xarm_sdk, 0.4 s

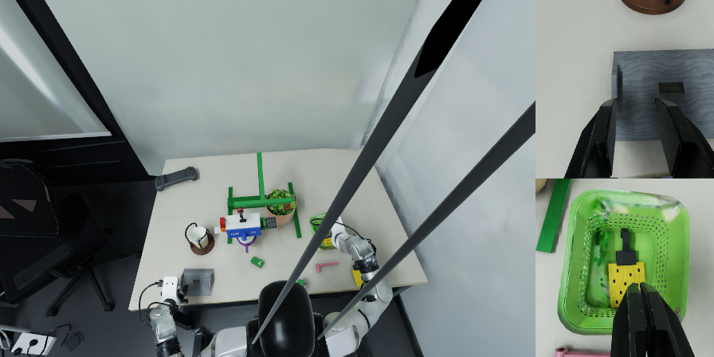R 364 -237 109, 62 -2 -78, 18 -97 16, 0. L 218 358 49, 73 -7 -68, -9 -100 1, 29. Camera -59 41 1023, 62 -3 -78, -6 -100 -1
right.set_servo_cartesian([364.0, -236.9, 109.5, 168.5, -37.1, 17.2])
right.set_gripper_position(0)
left.set_servo_cartesian([217.9, 358.5, 49.4, 179.1, -46.9, -4.3])
left.set_gripper_position(298)

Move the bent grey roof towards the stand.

right.set_servo_cartesian([364.0, -236.8, 109.4, 168.6, -37.1, 17.2])
left.set_servo_cartesian([217.7, 375.5, 50.4, 179.4, -45.6, -2.7])
left.set_gripper_position(290)
